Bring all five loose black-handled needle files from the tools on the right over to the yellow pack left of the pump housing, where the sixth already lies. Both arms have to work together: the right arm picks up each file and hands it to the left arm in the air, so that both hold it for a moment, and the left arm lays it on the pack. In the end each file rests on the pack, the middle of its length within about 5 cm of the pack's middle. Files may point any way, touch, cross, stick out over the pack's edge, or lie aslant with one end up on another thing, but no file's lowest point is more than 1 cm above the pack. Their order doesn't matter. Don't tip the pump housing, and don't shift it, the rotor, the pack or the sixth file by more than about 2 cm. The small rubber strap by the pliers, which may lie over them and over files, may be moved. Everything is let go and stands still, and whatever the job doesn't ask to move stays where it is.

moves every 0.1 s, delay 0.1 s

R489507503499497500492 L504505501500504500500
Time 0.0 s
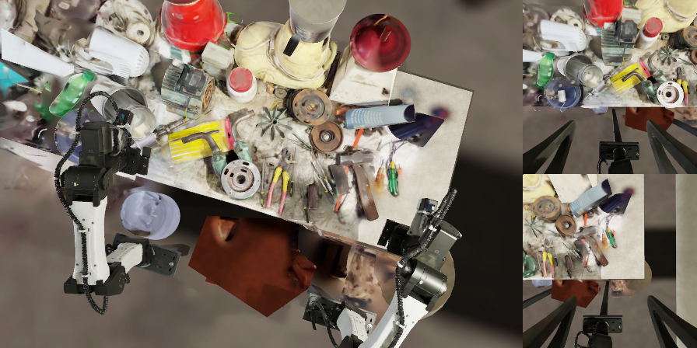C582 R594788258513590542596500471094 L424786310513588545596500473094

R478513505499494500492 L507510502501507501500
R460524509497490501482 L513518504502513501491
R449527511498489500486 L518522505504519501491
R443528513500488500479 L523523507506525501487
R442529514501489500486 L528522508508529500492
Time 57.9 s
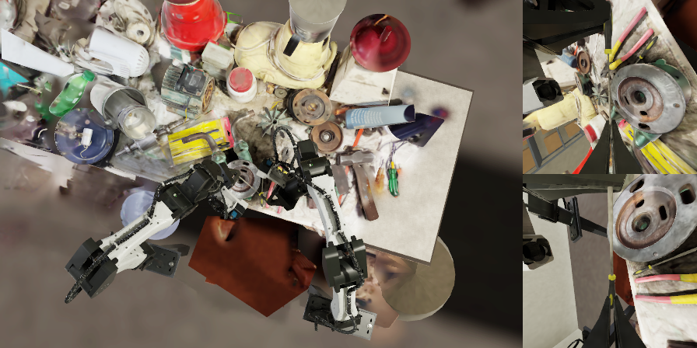C582 R509834277435570470538564567005 L489830298560571537442571460002

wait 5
R501500498499499500522
R501500498499499500522
R500500498499499500516
hold
hold
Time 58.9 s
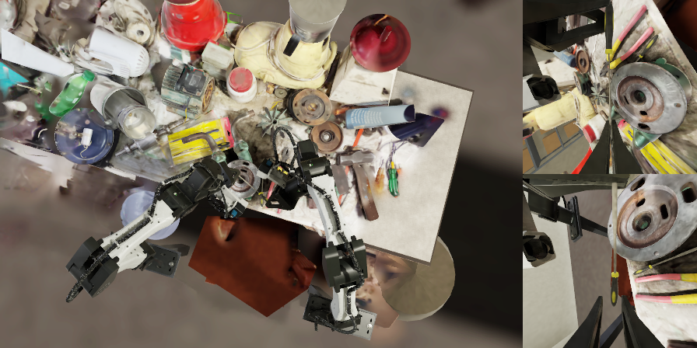C582 R510834277436570470538564567025 L488831299560571537442570459002

L500499498
R506493504500501500500
R512487508500502499500
R511485510503509495500 L483503499495490500498
R509487512505516491500 L466507499489479499498
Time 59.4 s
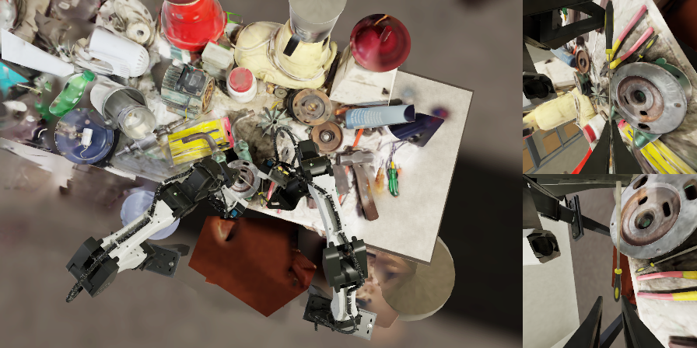C582 R510833276436570469538565566025 L488831299560571537442570459002

R501493509507524487500 L442510500485468497498
R493494511511529485500 L424513500483461497498
R487496516515532484500 L416516499482459496498
R483499522516534483500 L416516499482459496498
R485501527516536483495 L418516500483461495498
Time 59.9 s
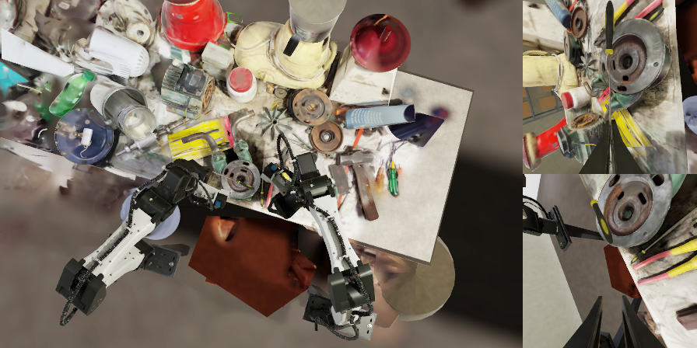C582 R511831273445582486564553556025 L466830302548574548468565431002

R487501530517538484495 L420516500484464495498
R489505530518539484500 L422518501486469494498
R490508529519540484500 L425520501487473494498
R492521530520539486500 L425526499487476494498
R494532530521538487500 L426532498486479494498
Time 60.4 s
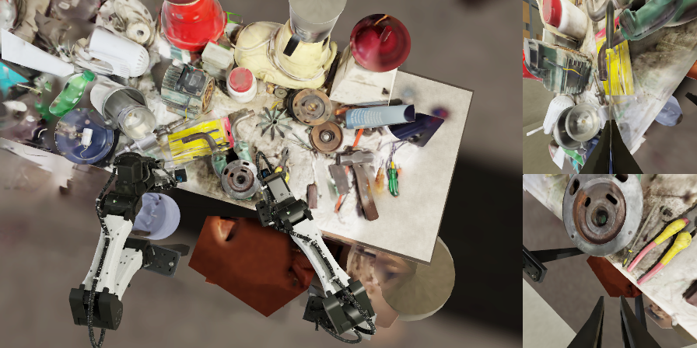C582 R505838273468594510590527533021 L429833308523578558514556418002

R498537530519533491500 L443549495479485492498
R498537532518528494500 L460559494474491490498
R497532532516521497500 L485552495477498489498
R497526529514517499500 L498537500483501490498
R494513525513512501500 L504517502493503493498
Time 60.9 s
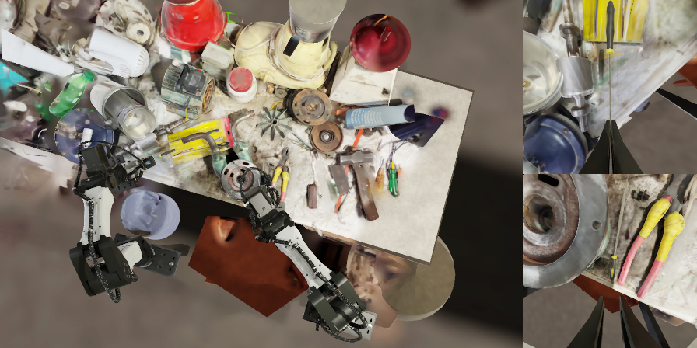C582 R506853274488596526599510509021 L407854306518592535538526411002

R493504523512509502500 L506505502498503495498
R494501520510506502500 L505499501500503497498
R494501518509505502500 L505498501501502497498
R495502516508505502500 L505499501501502497498
R495502516508505502500 L505499500500502497498
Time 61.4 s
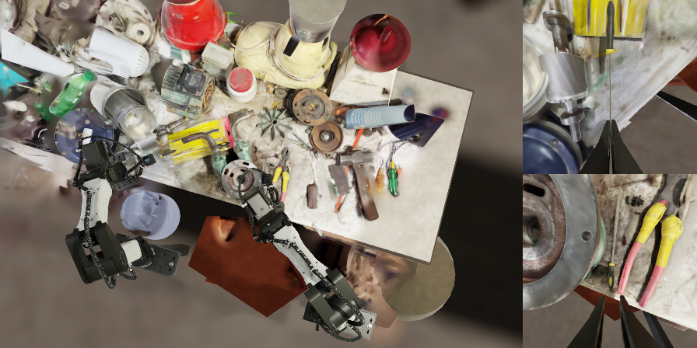C582 R506855276490595531599509505021 L407856307521593530538521410002

R495502513507504502500 L504500500500502497498
R495500511505502502500 L503500499
R496498508504501502500 L502501499
R497498506503501502500
R498498503
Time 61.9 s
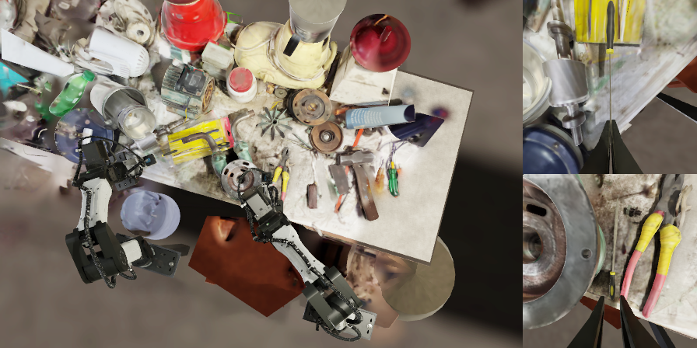C582 R505855280490593536599510502021 L408856307524592531536521409002

hold
hold
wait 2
R500501499 L509502500500498500498
R499502499499501500500 L518505500500497500498
R499504499498502500500 L526505503500496500498
